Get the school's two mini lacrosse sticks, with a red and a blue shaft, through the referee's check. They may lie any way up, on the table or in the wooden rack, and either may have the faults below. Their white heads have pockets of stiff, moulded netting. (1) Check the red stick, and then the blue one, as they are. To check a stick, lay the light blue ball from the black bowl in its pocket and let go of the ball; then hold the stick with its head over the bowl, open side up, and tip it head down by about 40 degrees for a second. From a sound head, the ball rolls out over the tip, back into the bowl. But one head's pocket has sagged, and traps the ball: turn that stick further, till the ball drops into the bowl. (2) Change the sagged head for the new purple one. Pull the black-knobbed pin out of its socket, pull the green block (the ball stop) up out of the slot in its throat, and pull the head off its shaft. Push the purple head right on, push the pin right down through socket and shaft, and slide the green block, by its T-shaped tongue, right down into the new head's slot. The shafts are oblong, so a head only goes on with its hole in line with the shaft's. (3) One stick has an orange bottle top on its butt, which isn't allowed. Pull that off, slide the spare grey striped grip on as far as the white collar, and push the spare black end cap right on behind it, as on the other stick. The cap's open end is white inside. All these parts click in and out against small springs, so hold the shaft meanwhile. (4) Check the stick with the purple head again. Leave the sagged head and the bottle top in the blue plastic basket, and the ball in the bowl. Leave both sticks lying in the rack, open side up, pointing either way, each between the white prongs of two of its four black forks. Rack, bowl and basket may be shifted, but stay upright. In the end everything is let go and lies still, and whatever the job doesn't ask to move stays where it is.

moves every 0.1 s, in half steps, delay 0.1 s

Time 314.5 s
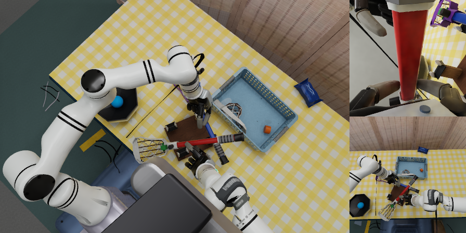C577 R512734281444515581533594505022e561659204 L523727296503538408536586537041e453657306

R498494504 L501502476490494503500
R500494506 L502504480
R500494506 L500504484497498503500
R498494504 L501504486
R498496504 L500506484496498501500
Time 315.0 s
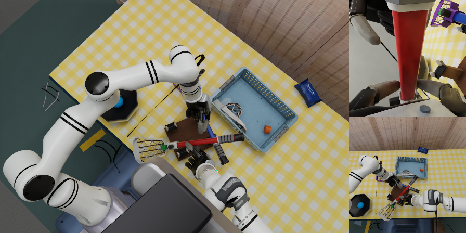C577 R512733281444515581533594505022e561658204 L523727291506531405531590531041e455658304

L500506484
L499504493
hold
hold
hold
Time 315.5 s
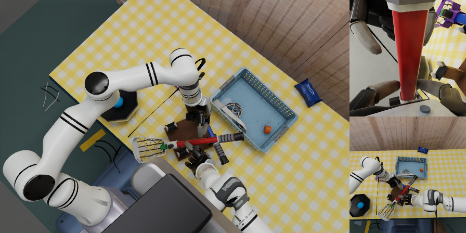C577 R511733282444515581533594506022e561658204 L523727288507529405531590530040e455659305

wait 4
L501506492500498503500
L500510484
L497512481501500502500
L496510485
L496506495
L497504497
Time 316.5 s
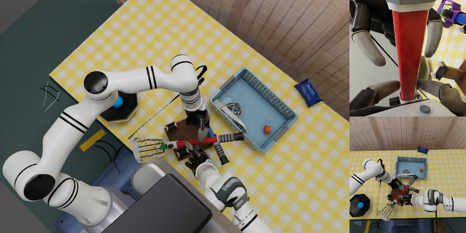C577 R511733282444515581533594506022e561658204 L523729285508529405530591530040e454660305

L499506493503498500500
L498506488
L498504494
L500502500501500502462
L500502503501500502462
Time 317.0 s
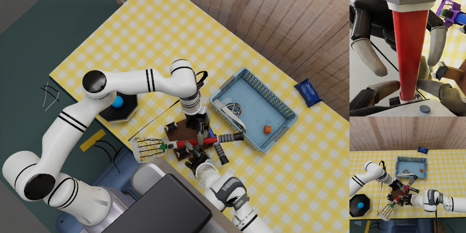C577 R511733282444515581533594506022e561658204 L523730282509530405529591531030e453660306

L498500501500500500484
L498502501500500500484
L498502501500502500484
hold
hold
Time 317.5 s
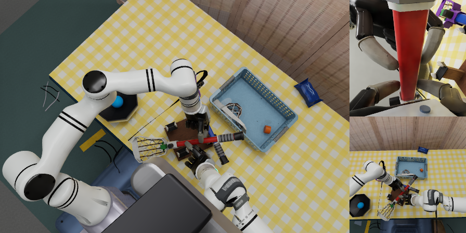C577 R511733282444515581533594506022e561658204 L523730282508529405529591531020e453660306

hold
hold
R502500499500500500521
R502500499500500500521
R502500499500500500516
R500500500498500501505 L502496496
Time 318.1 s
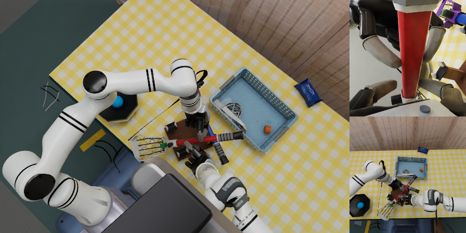C577 R511733282444515581533594506031e561658204 L523731283508531405529590532020e453660306

R500500500 L502496493
L502496496
L502498496
R505498475499502498500 L482500497495484504490
R510496450 L463500497492468506490
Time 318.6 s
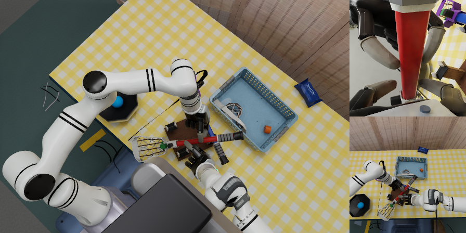C577 R511733281444515581533594506032e561658204 L523730282510529405528591531020e452660306

R513484460491508492500 L451504505492464506490
R517470483486518486500 L454506508494466505490
R508458506491510492500 L462506508494464505490
R507462515 L471506509494464502490
R510474518506496510500 L481508511497464500490
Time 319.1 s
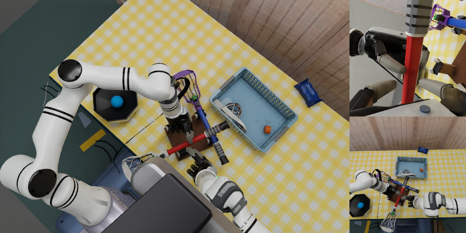C577 R514727276452524584538592496032e561651203 L513731282540523411512595530020e437660313

R505484512513486518500 L485510513497464500490
R507496505509494513500 L489508512496464498490
R507498505502502506500 L490508513496462498490
L490510513496464495490
L490510513496464495490
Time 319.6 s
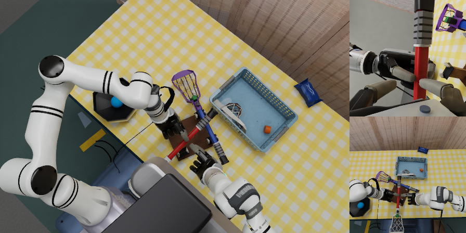C577 R516724278445515582531595503032e564653198 L511733284568519429502596528020e425660315

L492510515496464495490
L495508515496464495490
L493510516496464495490
L493510514498466494490e472522498
L493512514496466493490e472528498
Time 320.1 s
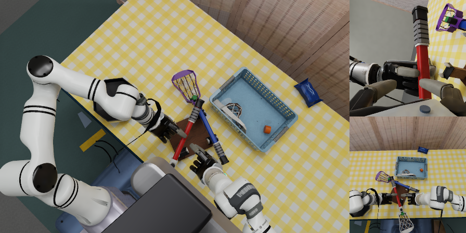C577 R516724278445515582531595503032e564653198 L509735288589514456495597522020e418661315

L492512509495466494490
L492512509494464492490
L492512506494466492490
L490514506494468492490
L490516506492466494490
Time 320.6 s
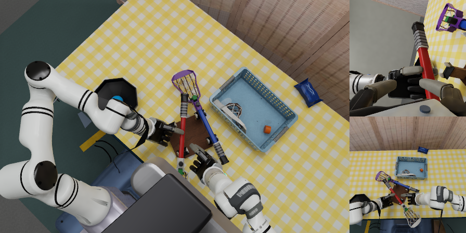C577 R516724278445515582531595503032e564653198 L507738291599508488494599514020e412669314

L488518505491466492490
L490518503492466491490
L487520506491466492490
L485520504491468492490
L491514502496480495490
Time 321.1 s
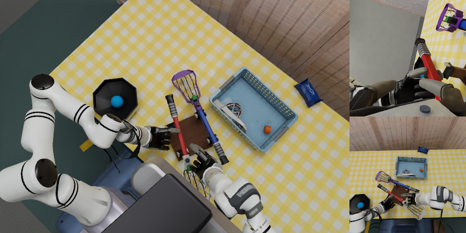C577 R516724278445515582531595503032e564653198 L504743293598502520497600504020e409682310

L494512500500492497490
L496512501500494497490
L493514501497494497490
L494514500
L496512501499496498490
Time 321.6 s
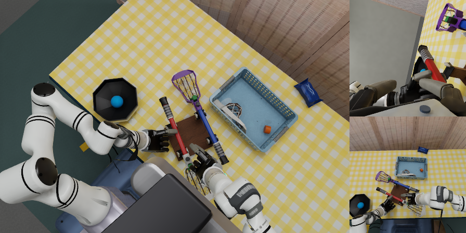C577 R516724278445515582531595503032e564653198 L502747293596501528499600502020e406689306

L496512501499494498490
L496510501
L497506503
hold
hold
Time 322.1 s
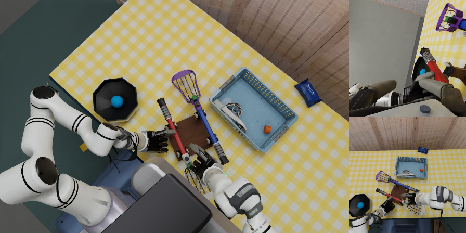C577 R516724278445515582531595503032e564653198 L500749293595501531499600501020e405691304

hold
L503510500498500501490
L502520499
L499524498498498504490
L499518498498498504490
L502512499498500504490
L502512499
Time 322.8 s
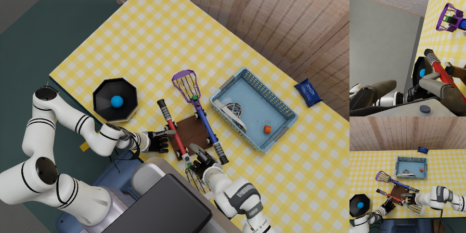C577 R516724278445515582531595503032e564653198 L501754293595503532497600499020e405693304

L502512499
L500514497
L502510499
L502504499500500500534
L502500499500500500534
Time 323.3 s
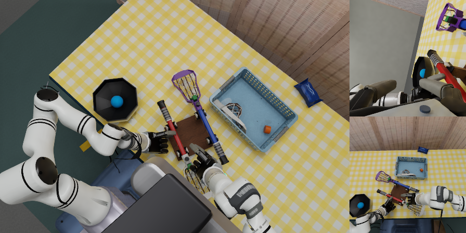C577 R516724278445515582531595503032e564653198 L500757293595505532496600499021e406694303

L502498499500500500523
L500500500500500500506
hold
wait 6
R519494492504502502500 L485500476499500498500
R538490483505502503500 L470498449497502497500
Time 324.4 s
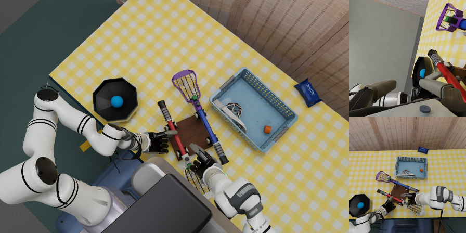C577 R516724278445514582530595504032e564653197 L500756293595504532496600499043e404693303

R532492486 L449502470492506491500
R512496495 L435502510487508485500
L430504535488504486500
L440498528487502488500
L448494523487504488500
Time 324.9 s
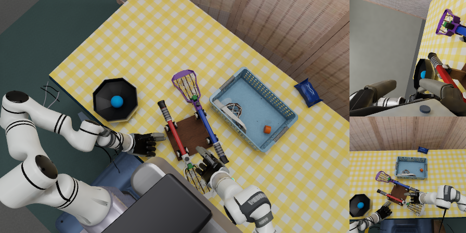C577 R520723276446512583529596505032e566653192 L488756290597497525506599492043e387685300

L456494522488504489500
L464494520491502492500
L483496511496500495500
L487496509496500495500
L484496506496502495500
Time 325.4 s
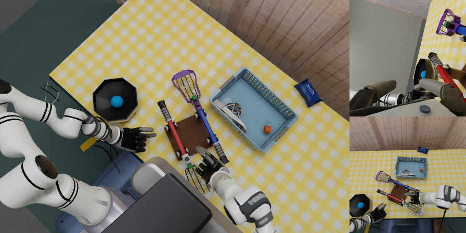C577 R520723276446512583529596505032e566653192 L479755294597491522513598484043e383669303

L482496510497502497500
L487496506496502495500
L487496506
L487496506497502497500
L488496508497502497500
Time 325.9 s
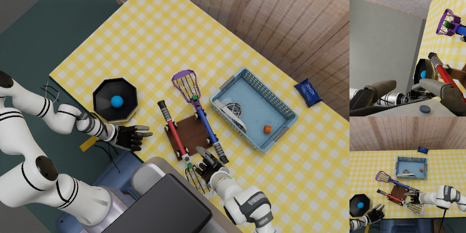C577 R520723276446512583529596505032e566653192 L476754295597488521516597481043e386663306

L492496506
L497498503
hold
hold
hold
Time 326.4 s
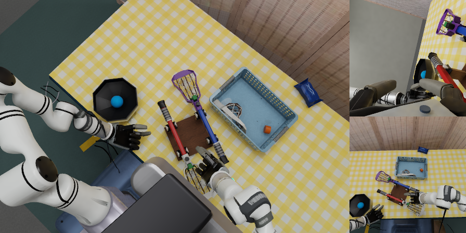C577 R520723276446512583529596505033e566653192 L474754296597488521517597480043e388661307

hold
hold
hold
hold
hold
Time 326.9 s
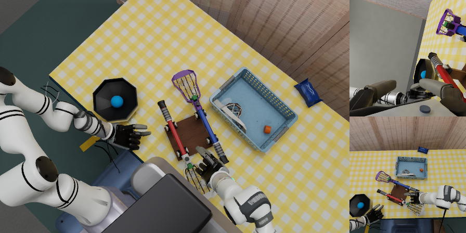C577 R520723276446512583529595505033e566653192 L474754296597488520517597480043e388661307

hold
hold
hold
hold
hold
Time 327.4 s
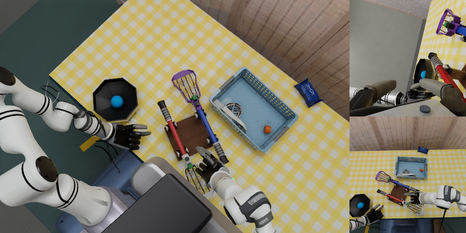C577 R520723276446512583529595505033e566653192 L474754296597488520517597480043e388661307

done
